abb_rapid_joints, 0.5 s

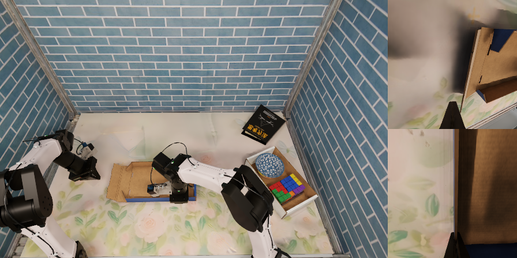R joints 51 113 83 -57 1 -41, 242 -12 43, 3 4 -100, 100 1 3, 2. L joints 14 104 75 -66 24 9, 313 313 77, 2 -41 -91, 11 -90 41, 0. Camera -119 -62 895, 64 -1 -77, -1 -100 0
T_ROB_R: MoveAbsJ [50.5,113.4,83.3,-57.0,0.6,-40.6], vmax, fine, tool0;
T_ROB_R: g_MoveTo 2.4;
T_ROB_L: MoveAbsJ [14.0,103.6,74.9,-66.3,23.9,8.6], vmax, fine, tool0;
T_ROB_L: g_MoveTo 0.0;

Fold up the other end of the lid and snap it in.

T_ROB_R: MoveAbsJ [50.2,115.4,80.8,-57.8,0.6,-40.8], vmax, fine, tool0;
T_ROB_R: g_MoveTo 0.0;
T_ROB_L: MoveAbsJ [18.2,116.5,70.5,-58.9,37.3,22.4], vmax, fine, tool0;
